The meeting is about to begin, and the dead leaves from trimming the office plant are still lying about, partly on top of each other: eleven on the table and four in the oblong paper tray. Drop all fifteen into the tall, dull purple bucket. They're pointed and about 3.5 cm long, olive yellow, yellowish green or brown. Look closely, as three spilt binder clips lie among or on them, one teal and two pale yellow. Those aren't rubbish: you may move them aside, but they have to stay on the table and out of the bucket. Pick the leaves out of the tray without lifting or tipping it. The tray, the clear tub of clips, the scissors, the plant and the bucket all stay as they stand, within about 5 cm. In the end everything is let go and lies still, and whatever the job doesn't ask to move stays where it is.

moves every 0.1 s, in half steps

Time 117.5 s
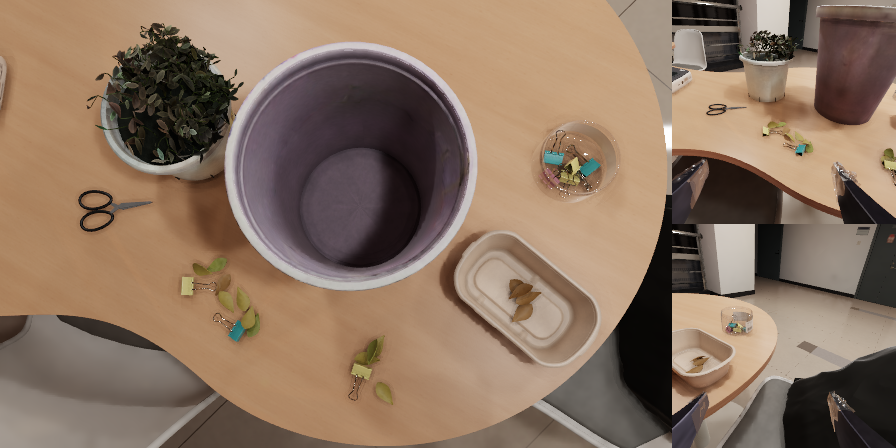C581 R579674197515510598599494486088 L429675203512512598599500488088

R492504516491504505460 L508508509490498499460
R483508530480508509460 L514518517482494500460
R477498546476514514460 L519512534477490499460
R474494559475518518475 L518504547478488498475
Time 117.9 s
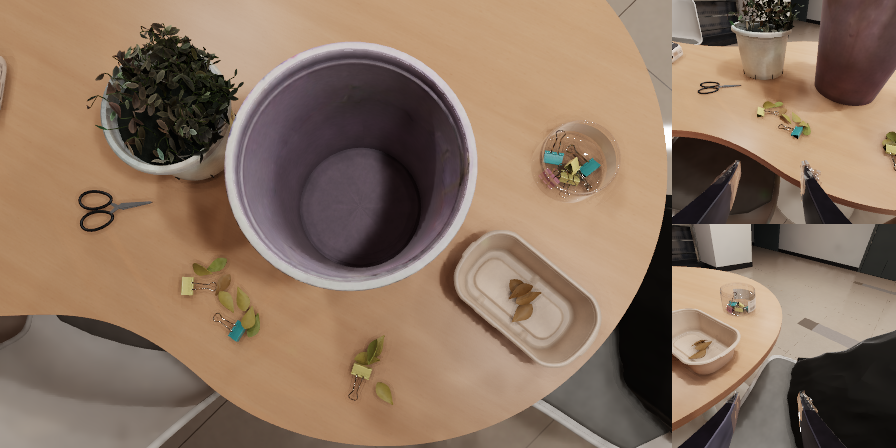C581 R575678203517528594599494484038 L434681206511529595599499489038

R485492540488514514488 L510492535490490497488
R485496540487514515500 L509492536490492497500
R476500553476516516500 L516500547480490496500
R481500539483510511500 L513498534487494497500
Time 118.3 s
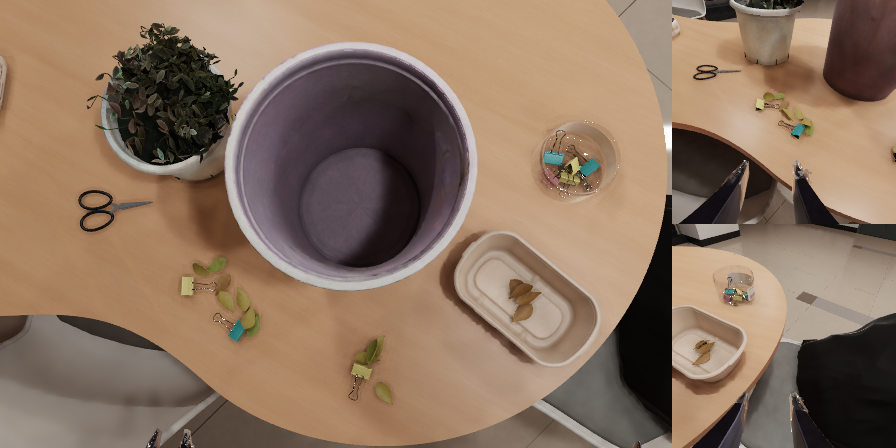C581 R570678212521543588597499477031 L436682213506541591600498494031

R482506534481512513500 L513498534487492497500
R475510549473514514500 L517504545478490498500
R480506536481510510500 L511504533484492497500
R480508533480512512500 L510508532481492497500
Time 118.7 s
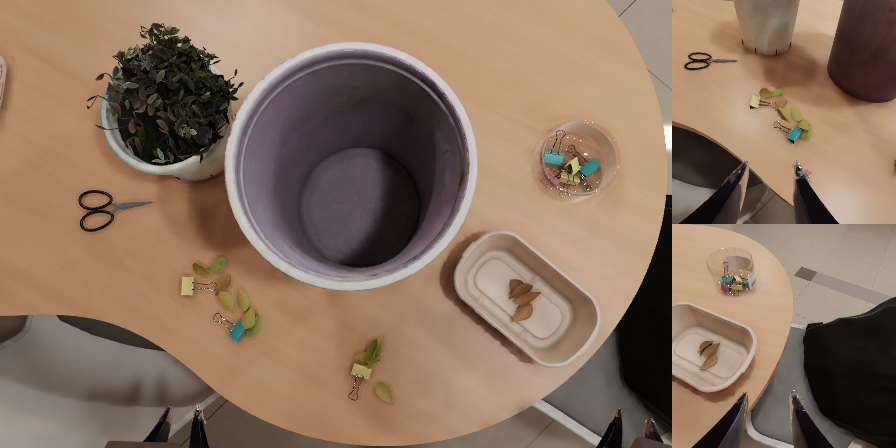C581 R566680220523556579596502471031 L439683220502551586600497499031

R472512547472514515500 L514512543474492499500
R479506535480510512500 L510506532483494499500
R479512532477510512500 L510510529480494499500
R473512545470512514500 L515514541474492499500
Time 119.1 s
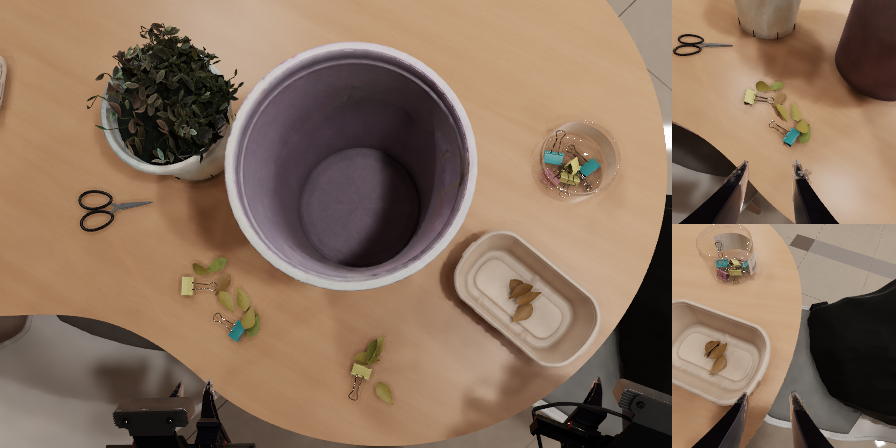C581 R561682229524570568593503464031 L442685228499563578600497504031

R479508532480508512500 L511510530483494499500
R480512527477510512500 L509514526480494499500
R473514542470514514500 L514516540473492498500
R480510530478510510500 L511510530481494497500
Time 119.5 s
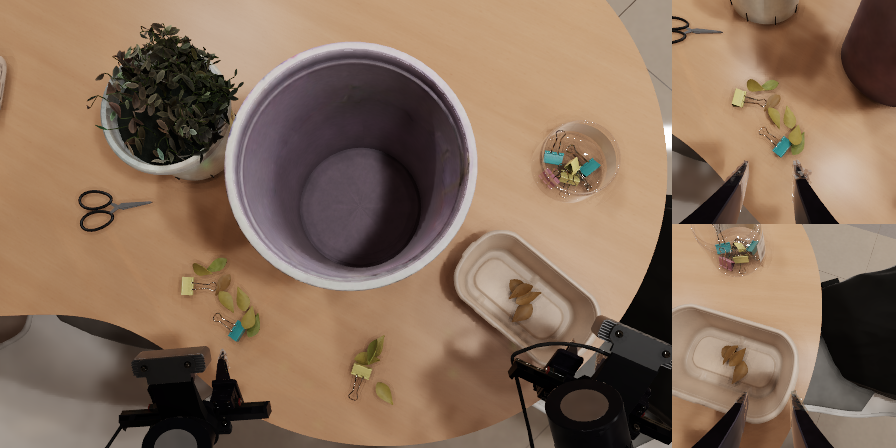C581 R555684237521581555590505458031 L445688235497573568600497508031

R479514525475510511500 L508516525478494498500
R474514541470512511500 L510518537473492498500
R480512527478508510500 L508512528480494499500
R484516516477508509500 L506514521482494500500
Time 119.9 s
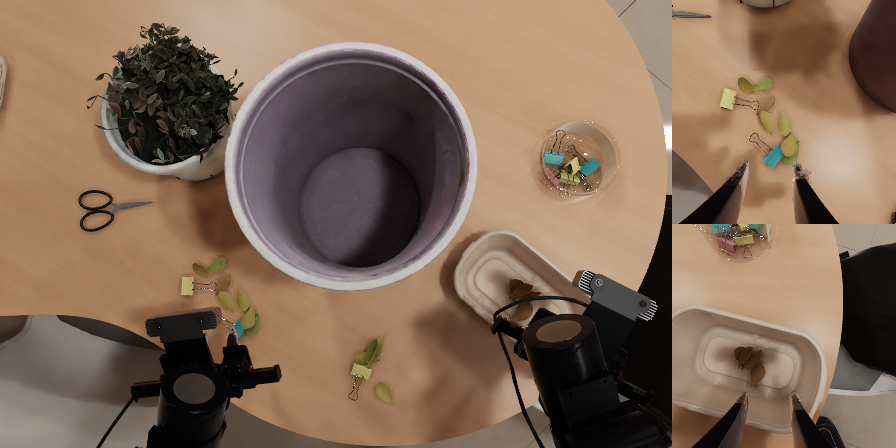C581 R550687245518589541588504452031 L447690241495581558599498512031

R482510524477510509500 L508514525479494500500
R480514527477510509500 L508514528480494499500
R492512506482506506500 L501510511486496498500
R495508503486506504500 L499508507487496500500
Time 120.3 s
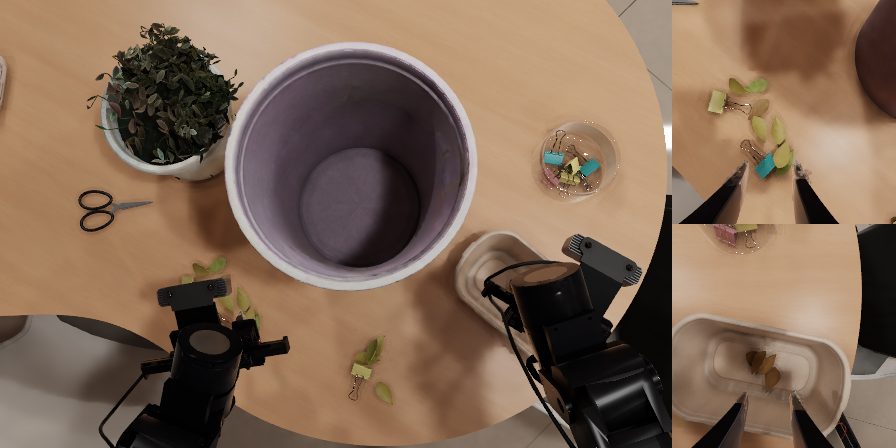C581 R547689250516594530585503447031 L449693246493587549599499515031

R492506509486506504500 L501506511489496501500
R491510508486506504500 L501508511490496499500
R494510501486504504500 L501508508490496499500
R497504500489504504500 L499504507490496499500
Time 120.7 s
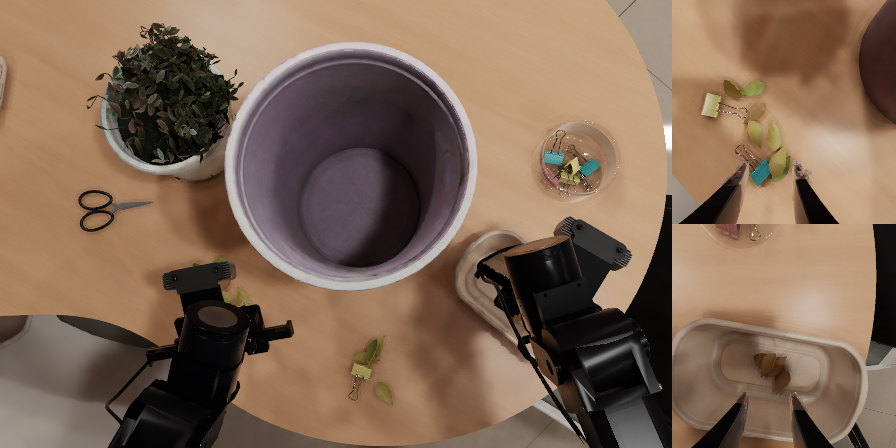C581 R545691253513596523584501445031 L450694249492590544599500517031

R496502502490504502500 L501504506492498501500
R496504502490504502500 L499504504493498499500
R496506502490504502500 L501504506493496499500
R500502497493504502500 L499502504493496499500
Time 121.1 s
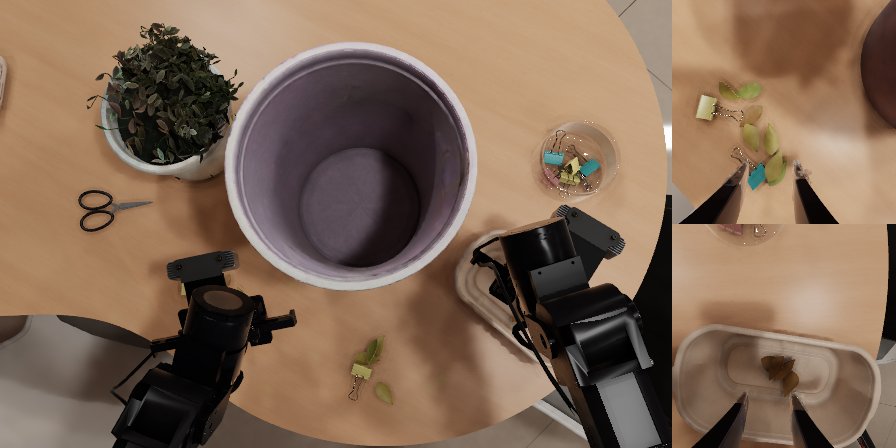C581 R544693255512598519583501444031 L450695251492591540598501518031

R504500493
R504496493 L495500496
R502494494 L497498497
R502494494 L497498497
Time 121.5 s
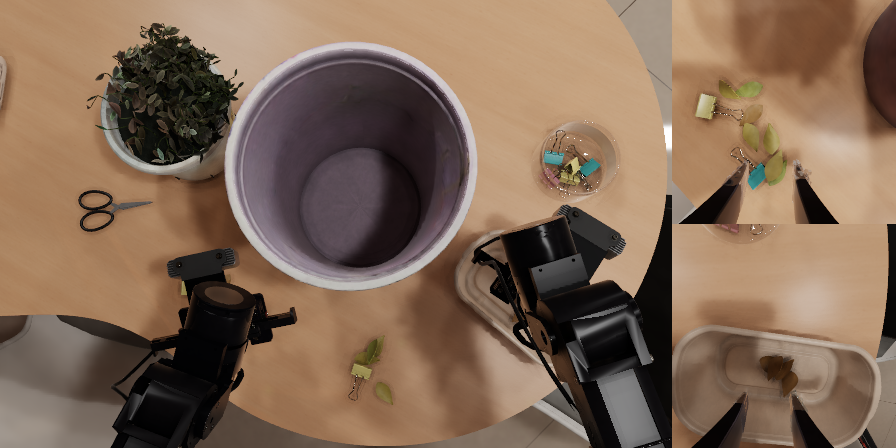C581 R544693255512598518582500443031 L450696250492592539598501519031

R502496494
R501496496
R500496497
R500496497
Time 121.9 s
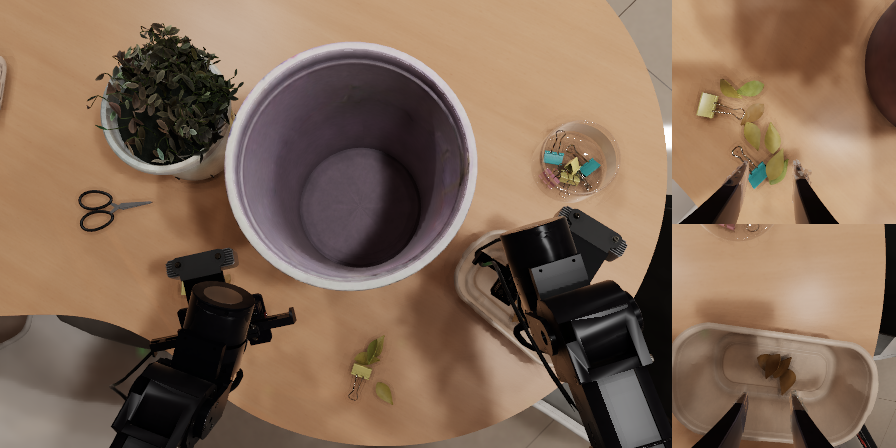C581 R545693255512598517582500443031 L450696250492592538598501519031

hold
hold
R500518487492496509508 L498516506502502501494
R499538473485494518508 L495536512502502501494
R498550475483494520505 L493550515
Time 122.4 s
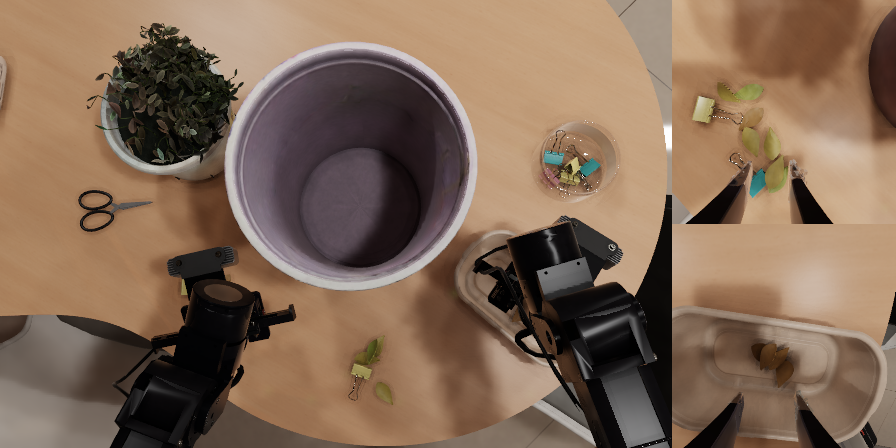C581 R544698251505599510582501443038 L450699251491592539598501519026

R500552482484494516500 L493554515
R497548485488494514500 L497546513
R494546485488494514500 L499538510
R496536489491496511500 L499528507
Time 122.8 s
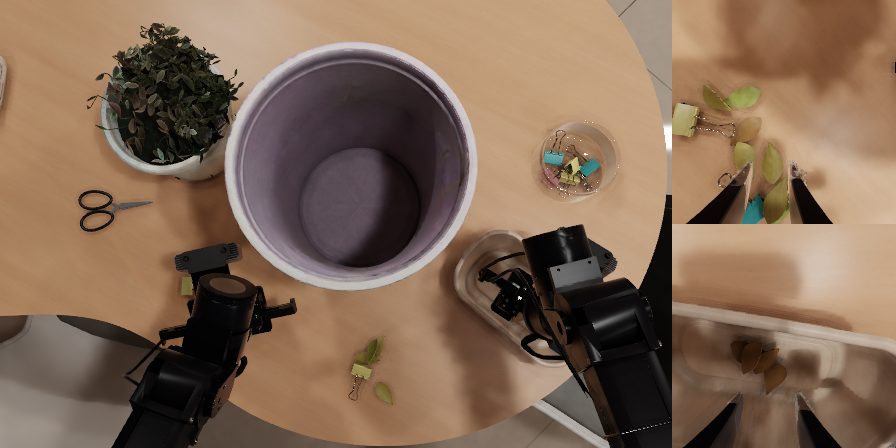C581 R544705247496600502583504444038 L449707253491592539598501519026

R497532497496496505500 L499524504
R498534499 L500522503
R498532499 L500522500
R498526499 L500518500
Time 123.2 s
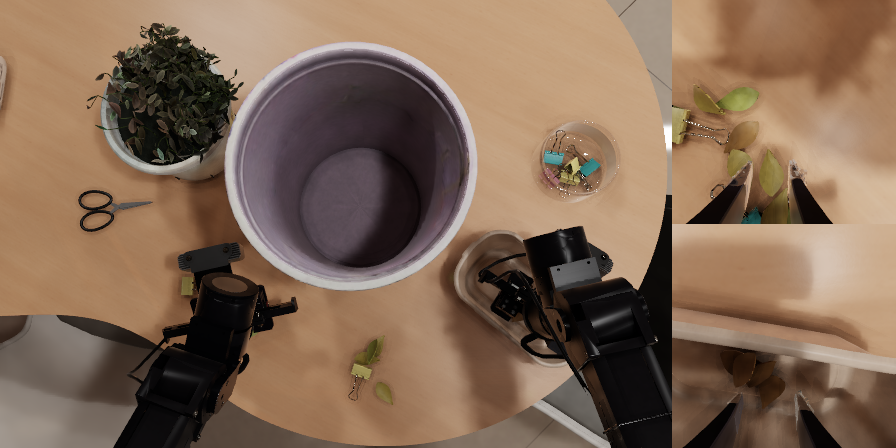C581 R545709247495600501583505445038 L449710254491592539598501519026

R500524500 L501518498
R500524500 L501520498
R500526500 L501522496
R501522498 L501516496
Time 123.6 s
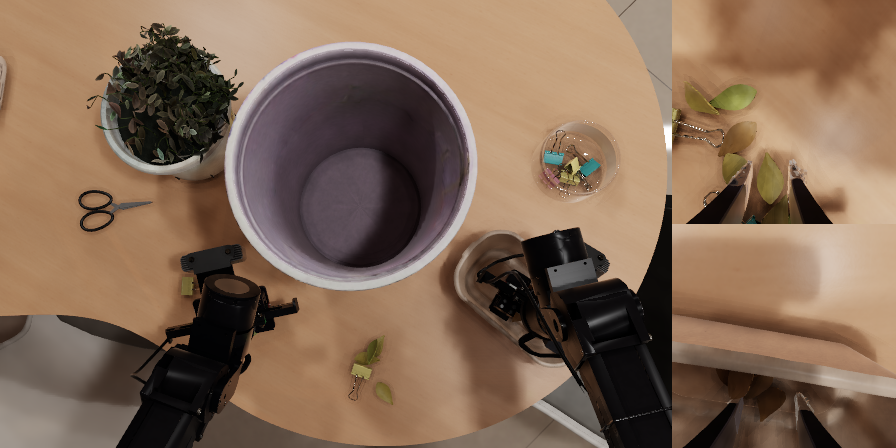C581 R544712247495600501583505445038 L449713253492591540598501519026

R501516498 L500512497
R501518498 L500512497
R501518498 L500512497
R501518498 L500510497
